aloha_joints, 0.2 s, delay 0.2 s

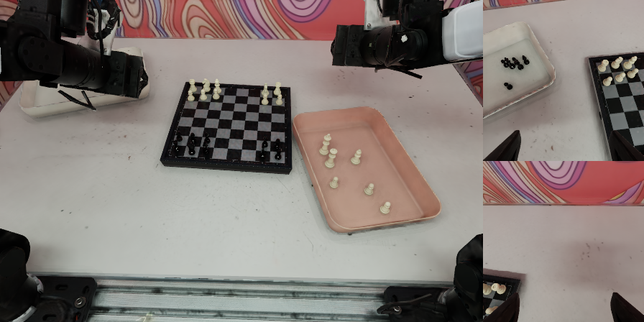R joints 15 90 50 8 6 8, 442 -207 151, 85 12 -52, 9 -99 -7, 76. L joints -15 73 40 -8 -5 -2, 356 222 136, 75 -11 -65, -17 -99 -2, 76. Camera -141 -8 483, 66 2 -75, 3 -100 0
[-0.259, 1.268, 0.703, -0.141, -0.080, -0.039, 0.84, 0.262, 1.569, 0.879, 0.144, 0.100, 0.139, 0.84]

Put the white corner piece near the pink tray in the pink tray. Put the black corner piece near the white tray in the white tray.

[-0.564, 1.471, 1.060, -0.825, -0.103, -0.249, 0.72, 0.483, 1.923, 1.495, -0.615, 0.145, 0.259, 0.72]
